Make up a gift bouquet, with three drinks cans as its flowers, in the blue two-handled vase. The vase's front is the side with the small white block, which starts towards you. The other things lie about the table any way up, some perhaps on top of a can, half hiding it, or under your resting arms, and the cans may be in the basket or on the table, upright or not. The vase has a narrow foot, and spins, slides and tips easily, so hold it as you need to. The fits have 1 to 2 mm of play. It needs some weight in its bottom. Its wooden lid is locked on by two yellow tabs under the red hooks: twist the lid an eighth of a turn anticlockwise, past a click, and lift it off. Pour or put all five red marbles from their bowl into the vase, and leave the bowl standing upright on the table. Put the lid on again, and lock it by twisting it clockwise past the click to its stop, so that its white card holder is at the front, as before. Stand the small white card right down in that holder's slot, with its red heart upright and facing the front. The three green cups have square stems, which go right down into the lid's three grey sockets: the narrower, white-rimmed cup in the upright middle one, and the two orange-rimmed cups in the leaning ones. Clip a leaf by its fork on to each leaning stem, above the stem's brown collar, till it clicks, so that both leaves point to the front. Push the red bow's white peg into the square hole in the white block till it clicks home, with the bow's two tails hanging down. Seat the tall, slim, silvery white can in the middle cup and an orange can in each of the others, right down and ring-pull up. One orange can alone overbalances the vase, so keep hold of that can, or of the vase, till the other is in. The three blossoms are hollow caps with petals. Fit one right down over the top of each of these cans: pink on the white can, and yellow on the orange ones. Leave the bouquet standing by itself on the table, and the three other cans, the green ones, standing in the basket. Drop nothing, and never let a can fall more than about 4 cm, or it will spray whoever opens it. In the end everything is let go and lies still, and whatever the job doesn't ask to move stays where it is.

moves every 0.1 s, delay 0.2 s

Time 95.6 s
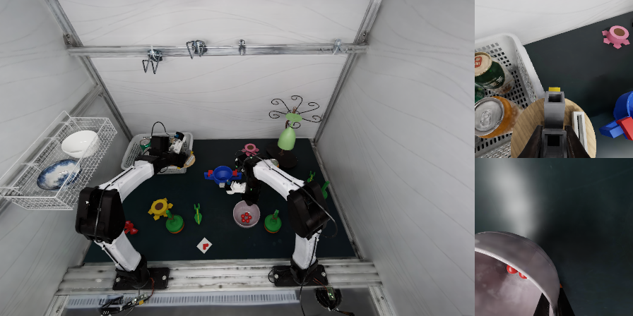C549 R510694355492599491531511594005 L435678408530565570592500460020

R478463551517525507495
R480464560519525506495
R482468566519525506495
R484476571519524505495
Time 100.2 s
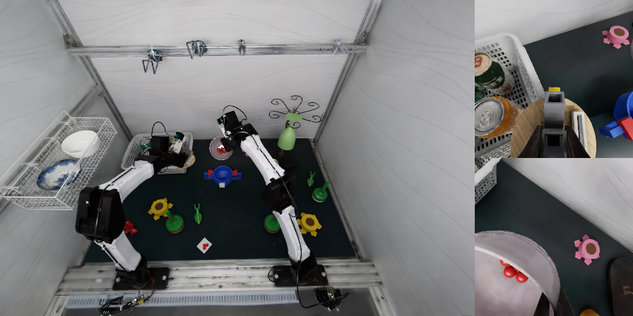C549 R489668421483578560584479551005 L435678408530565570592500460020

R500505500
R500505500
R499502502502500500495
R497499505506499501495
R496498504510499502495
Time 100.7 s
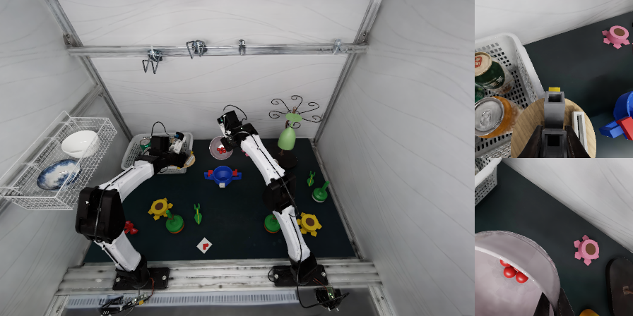C549 R489668421483578561584479551005 L435678408530565570592500460020

R494493505515499503495
R494487504521499503496
R494482505526499503495
R492481501528499502495
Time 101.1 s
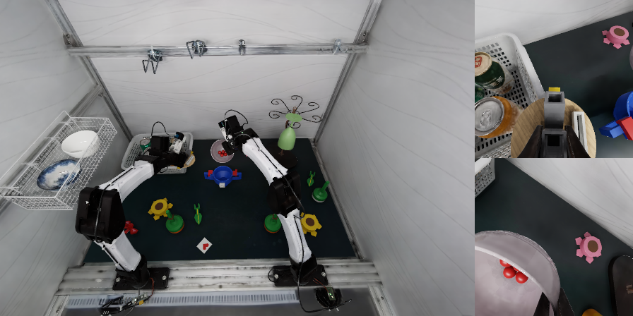C549 R491672419483575564584478549005 L435678408530565570592500460020

R490479500530499502496
R490478499532500503495
R493477498532501503496
R495477497532501503496
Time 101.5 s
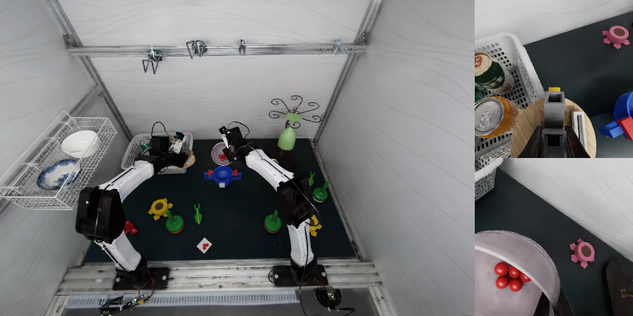C549 R491672414481561577583468546005 L435678408530565570592500460020

R496475496533502503495
R496476495532502503496
R497477494530502503495
R497477495527502504495
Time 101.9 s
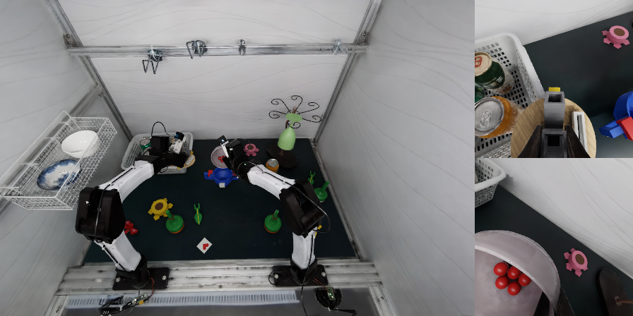C549 R490673410480543588583459539005 L435678408530565570592500460020

R499478495524502504495
R499477495522502504495
R500477494520502503496
R499478494519502503496
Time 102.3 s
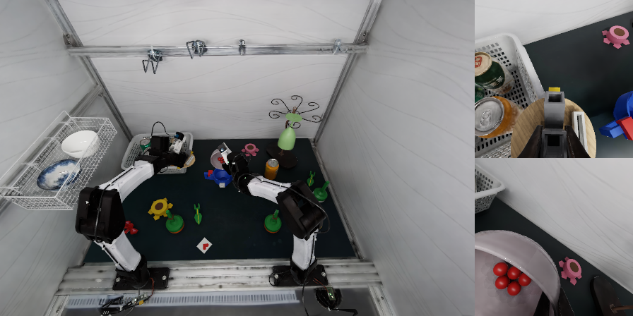C549 R490674408480528594583453532005 L435678408530565570592500460020

R500480493518502503496
R500482492518502503496
R501486492517502503496
R501488492516502503495
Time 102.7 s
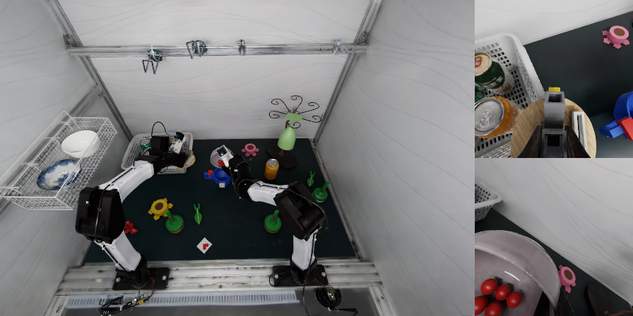C549 R490671406479516597583451526005 L435678408530565570592500460020

R500492492515501502496
R500496491515501502496
R499502491513501500496
R498510492510502499496
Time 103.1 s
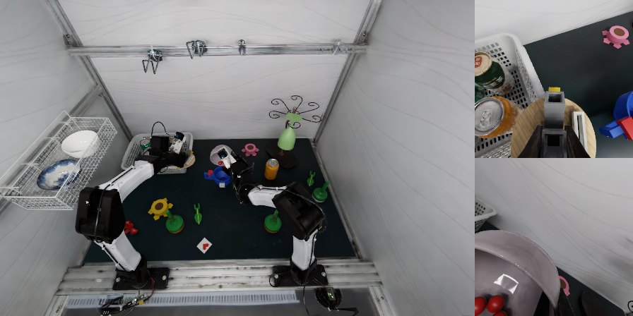C549 R490665405479502598585450519005 L435678408530565570592500460020

R498517493508502498496
R499522494504501497496
R499524495502501496496
R500522496500501496496
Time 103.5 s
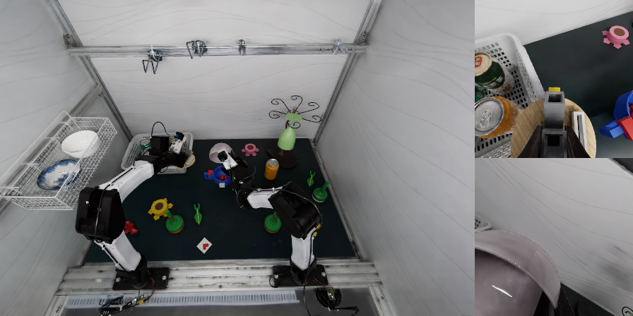C549 R490664403480492598586450514005 L435678408530565570592500460020

R499521497500501497495
R499522497499501496496
R498524497498501496496
R499525497498501496495
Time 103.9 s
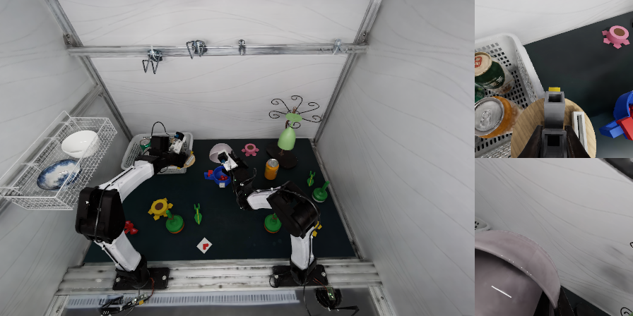C549 R490663403480489597586450512005 L435678408530565570592500460020

R498525497498501496496
R498522498498501496496
R499512499
hold
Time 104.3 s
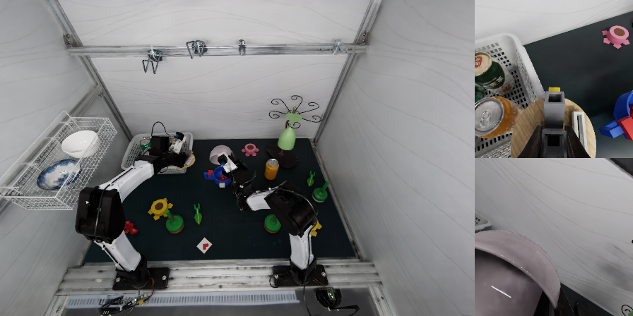C549 R490669402480492598584448513005 L435678408530565570592500460020

R501495500
R501496500
hold
hold
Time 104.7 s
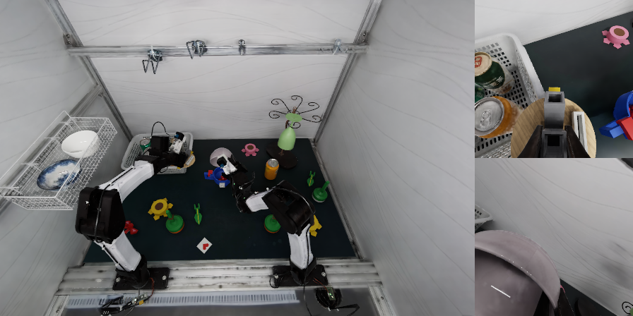C549 R490669402481492598584447512005 L435678408530565570592500460020

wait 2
R500506502495499499496
R499512504490499498496
R499516508482499497495
R500514510477499497496
R501502513472500499495
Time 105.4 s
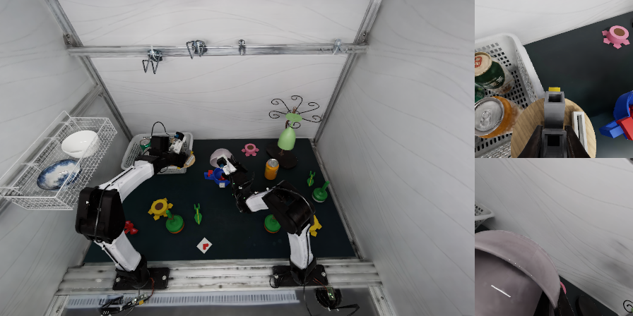C549 R490674402480500598582445516005 L435678408530565570592500460020

R503494514469500501496
R504493513465500501496
R505499509462500500496
R507506495459499498496
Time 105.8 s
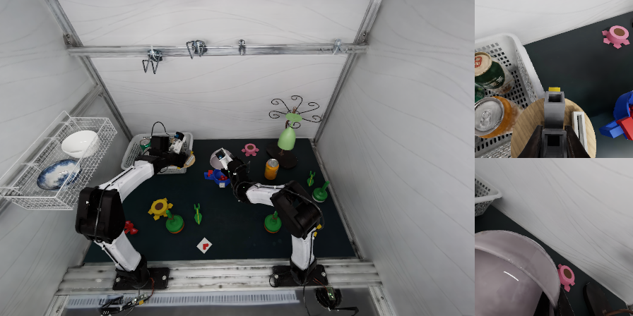C549 R489672408481523595582450529005 L435678408530565570592500460020

R509510482457499497496
R514515462456497496496
R518518447455497495496
R526524431454496495496
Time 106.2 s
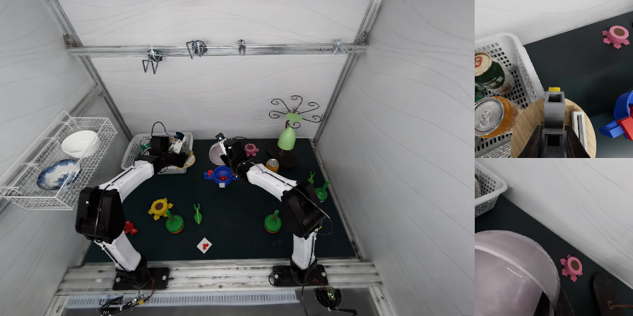C549 R489665409479551584582462543005 L435678408530565570592500460020

R532520419454496496496
R537517414456496498496
R539512413458496499496
R539516416460495499496
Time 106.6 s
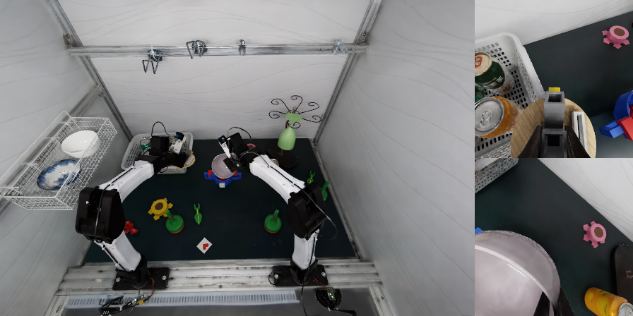C549 R495673392480581556578478559005 L435678408530565570592500460020

R538524416460495498496
R538536417461493496496
R538544416461490495496
R535545422465489495496
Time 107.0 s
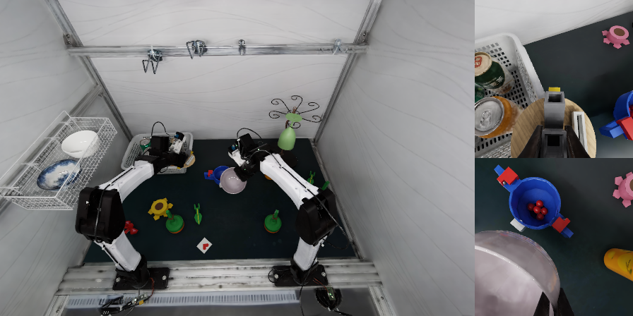C549 R506678374480594528576497565005 L435678408530565570592500460020

R531541428470488495496
R524536439476489497496
R520533448480490498496
R514528461484493499496
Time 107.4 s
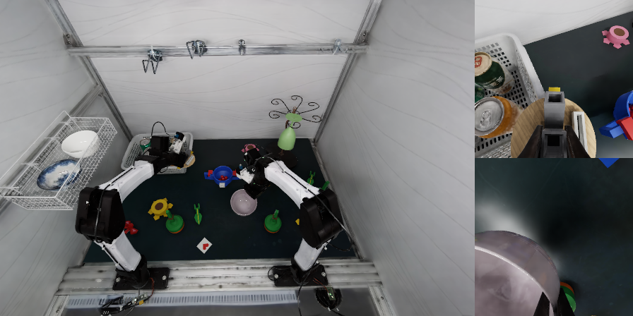C549 R516694357486599501570509570005 L435678408530565570592500460020

R510524470488495500496
R506517476490497501496
R505515478490498501496
R506511478489499500496
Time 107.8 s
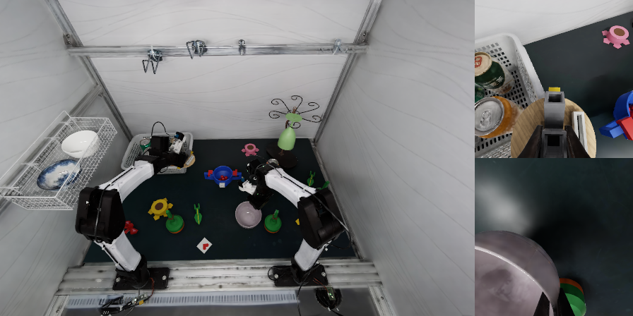C549 R519704351488599495567512573005 L435678408530565570592500460020

R506509476489499500496
R507509475488500499496
R507510475487500499496
R507508475487500499496
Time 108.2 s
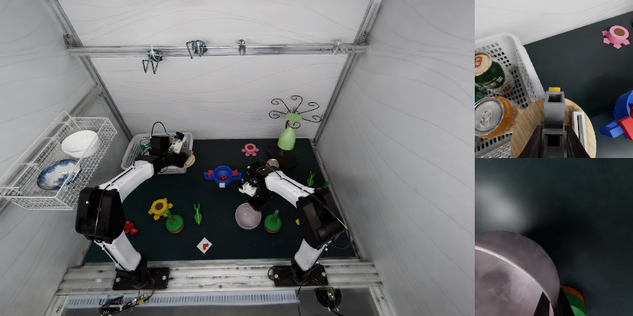C549 R518706352487599496567512574005 L435678408530565570592500460020

R506507476487499499496
R507507475487500498496
R507506474487500498496
R508505474486500498496
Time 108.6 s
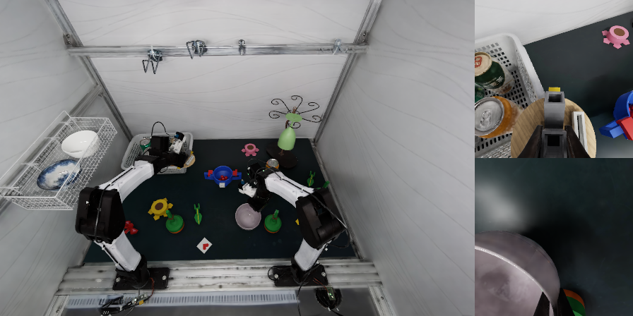C549 R518707352486599497567511574005 L435678408530565570592500460020

R508504473486500498496
R508504473486500498496
R507504475487499498496
R508503477489499498496
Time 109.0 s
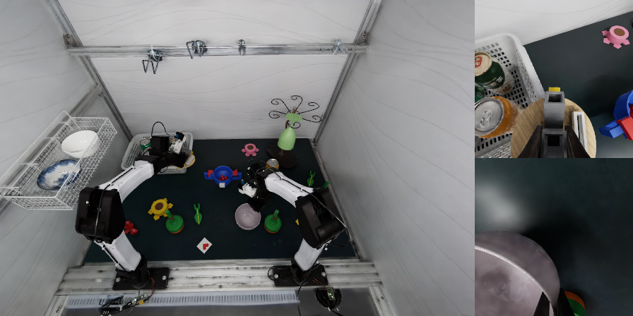C549 R518708351486599496567513574005 L435678408530565570592500460020

R508502481491499497496
R507501485493500497496
R505500489495500498496
R503499495
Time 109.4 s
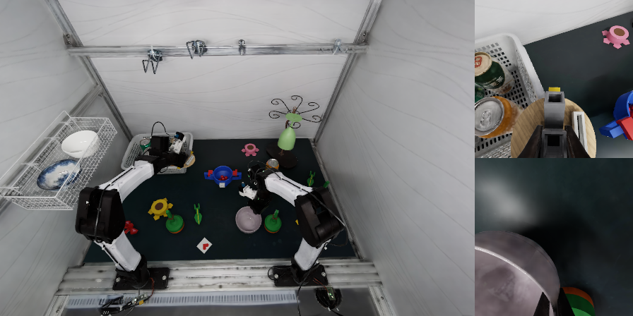C549 R519709347487598488566518573005 L435678408530565570592500460020

R501499498
hold
hold
hold
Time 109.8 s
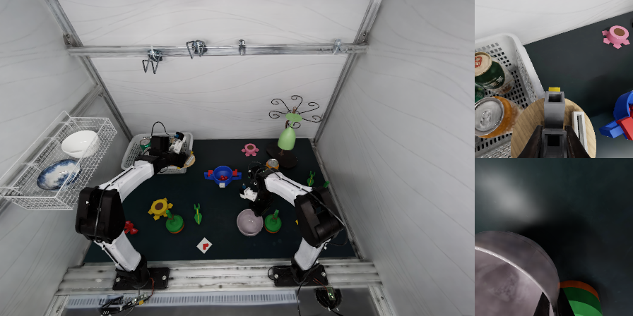C549 R520709345488598485567519572005 L435678408530565570592500460020

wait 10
R499499501501500500518
R499499501501500500518
R500499501501500500514
hold
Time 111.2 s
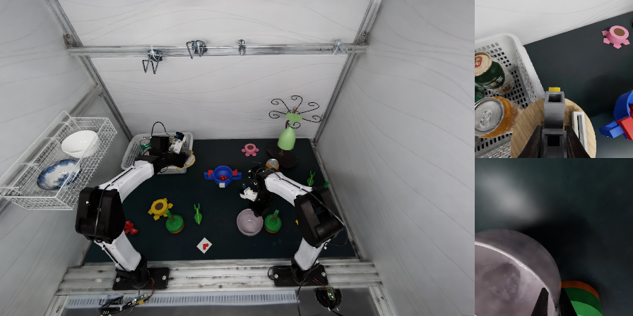C549 R520709345487598485567520572021 L435678408530565570592500460020

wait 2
R501492502 L505499500
R502485502502499500500 L510497501500501499490
R503480502 L521494501499504498490
R504476502500499499500 L531491501499505497490
R505475503500498499500 L547489500499507496490
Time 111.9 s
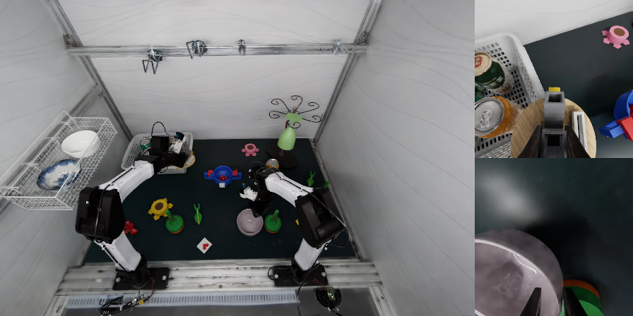C549 R520706346486598486566519572021 L436678408531565570591500460020

R506475503500497499500 L558492498498508495490
R503475504502491501506 L563500494496509495490
R500475506505487503506 L564505490496510497490
R496480507504481508518 L561511487496510498490
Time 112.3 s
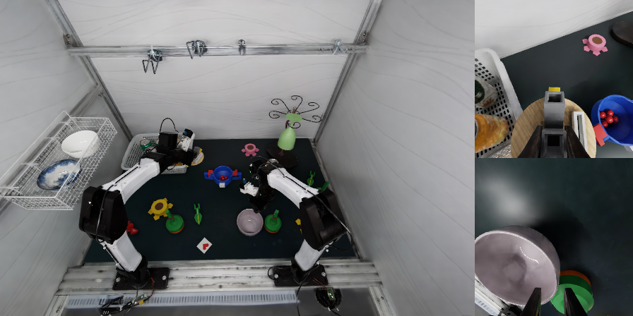C549 R520699348485598488564519574024 L452672407540562567587497451020

R493485507503477512515 L558513485497511500490
R490493511500476518508 L551517487500512502490
R486500515498476522500 L545518490503513503490
R484507524496479525500 L535522494504512503490
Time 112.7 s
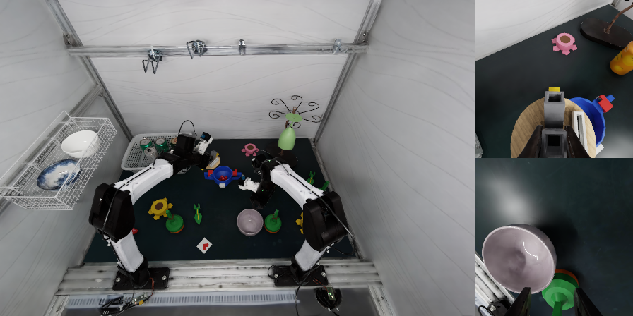C549 R519693351477597491548520585041 L471675401549564559580495440020

R482511531496482527500 L529525497505511503490
R480509540501485526500 L520529498503508503490
R479506547506487525500 L514532498501507503490
R479502550511488523500 L510527500500505502490
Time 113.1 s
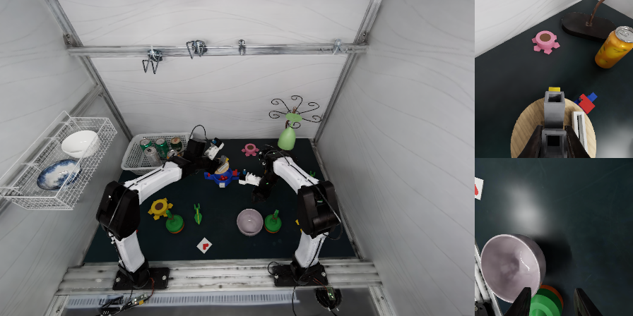C549 R516696361458589482529532590041 L479680398553564556573499432020

R481501551514489520500 L508521501500503501490
R484500549516489518500 L508514502
R486500548517490516500 L507511501
R488501546517490515500 L507511501
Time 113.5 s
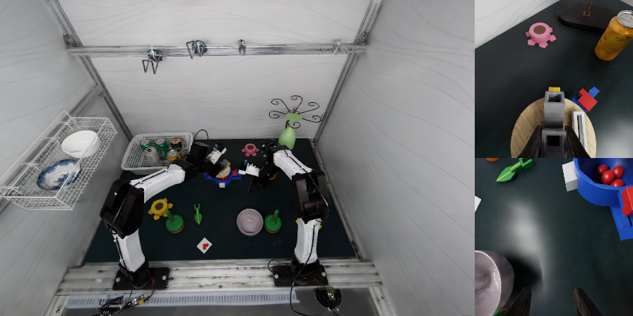C549 R512696376443581489515524596041 L480685398553565554572500430020

R489501544517491513500 L507512500
R491503538514492511500 L506513500
R492504532511494509500 L506513500
R493504524508495507500 L506512499
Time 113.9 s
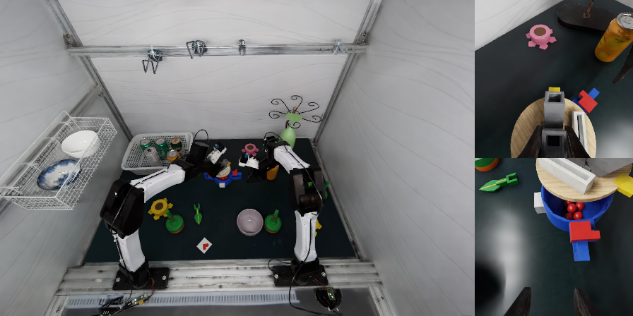C549 R509695389434575497505508600041 L480684398553564555572500430020

R494505518506496506500 L504507499
R495505512503497505500 L502501500
R497506508501498504500 L501497501
R497507506499499503500 L500497501
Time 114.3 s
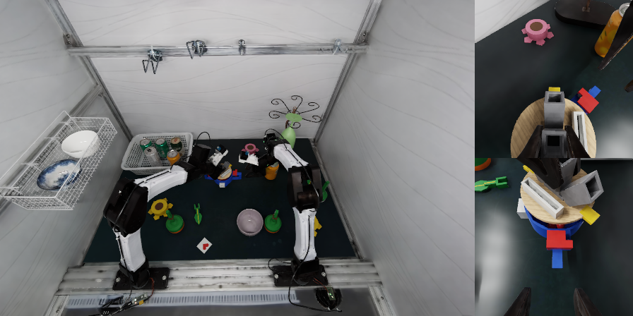C549 R508695395431572501501499600041 L482688398554565553570500429020

R498508504
R498508504
R498508503
R498507503
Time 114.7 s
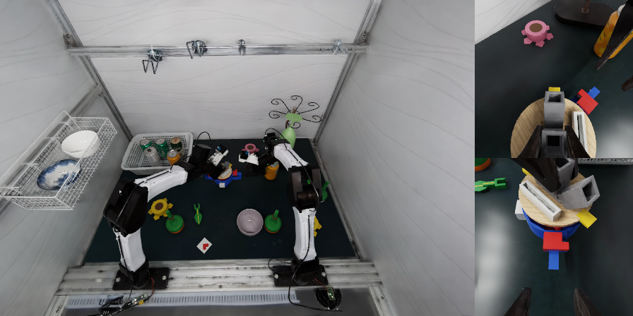C549 R508695395430572501500499600041 L482688398554565553570500429020

R499504501
hold
hold
hold
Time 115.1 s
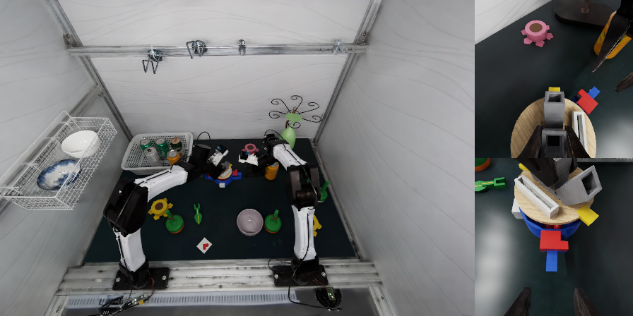C549 R508697396429571500500501600041 L482688398554565553570500429020

hold
R496505498499501499500
R492511496498501497500
R488515495498502497500
R485520494497502497500
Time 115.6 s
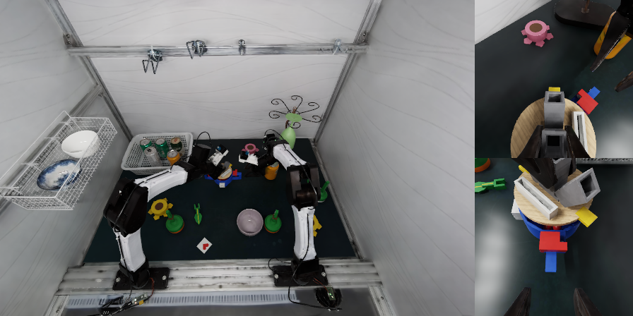C549 R507697397429570501500499600041 L482688398554565553570500429020

R482524493497502497500
R483523496498502497500
R488520497498503497500
R491520496497502496500
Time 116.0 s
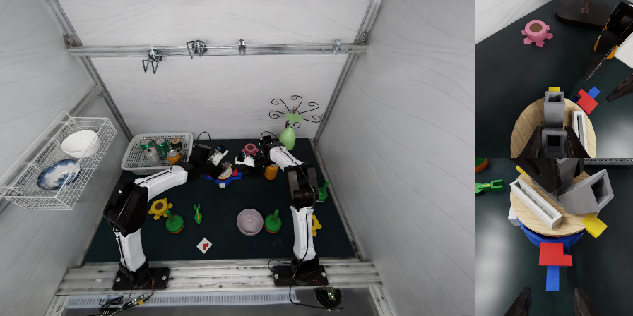C549 R502700395428570500500500600041 L482688398554565553570500429020

R493521495497502496500
R495520494496502496500
R496519494496502496500
R497517495497502496500
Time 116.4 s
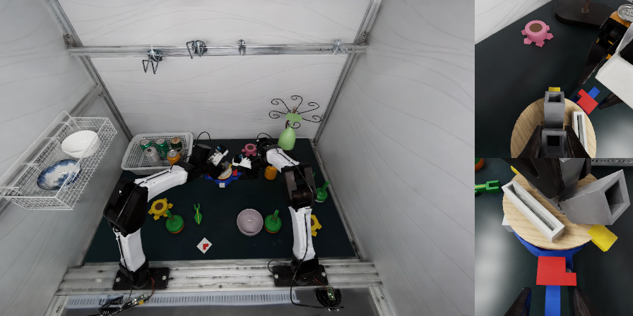C549 R499703395428570500500499600041 L482688398554565553570500429020

R498516495497502496500
R499515494497502496500
R501510498498501497500
R503505502500501498500
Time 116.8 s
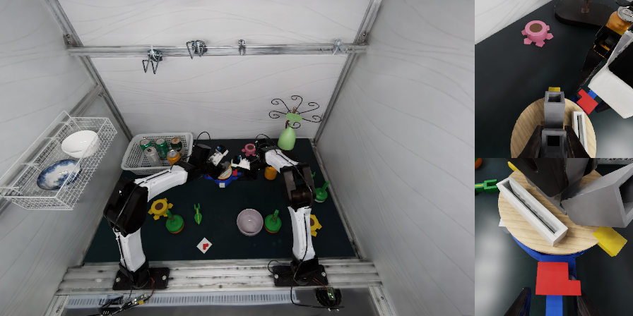C549 R498704395428570501500499600041 L482688398554565554570500429020

R503504501
R502504501
R501504500500500498460
R501504500500500498460
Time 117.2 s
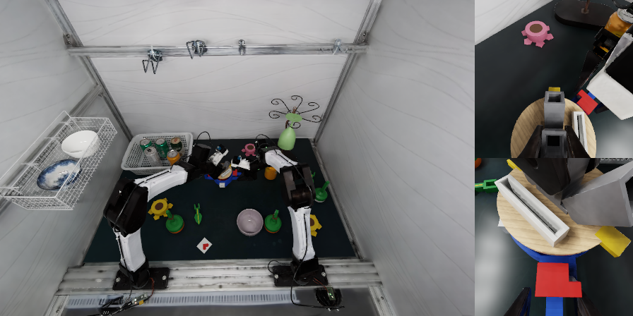C549 R498704395428570501500499600041 L482688398554565553570500429020

R501504500500500498481
R501504500500500498489
R501504500500500498489
R501504501500500498489
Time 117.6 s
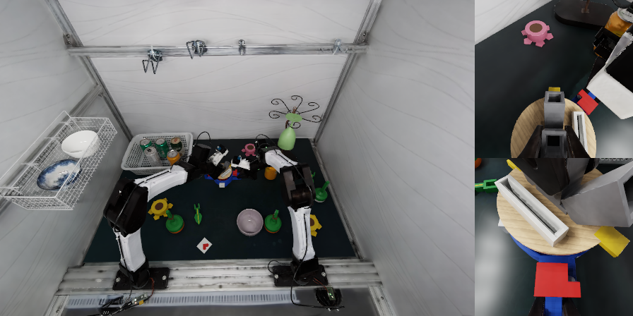C549 R498704395428570501500499600012 L482688398554565553570500429020

R501503500
R501502500
R502502500
R502502501
R502502501
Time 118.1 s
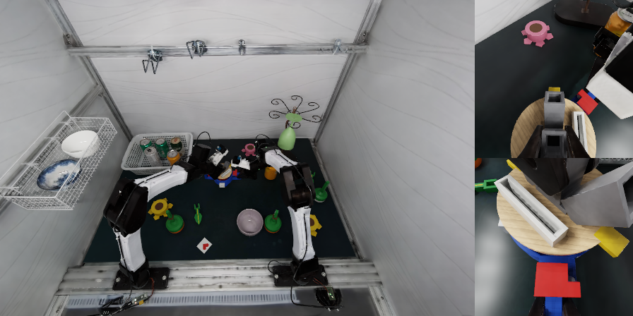C549 R498704395428570500500499600012 L482688398554565553570500429020

R502502500
R502502500
R502502500
R502502500
R502502500
R502502500
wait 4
L500501500
L501502499
L501503499
L501504499
L501505499499501500490
L501506499
L501506499
L501506499
L501506499
L500506499
L500506499
L500506499
L500506499
L500506500
L500506500
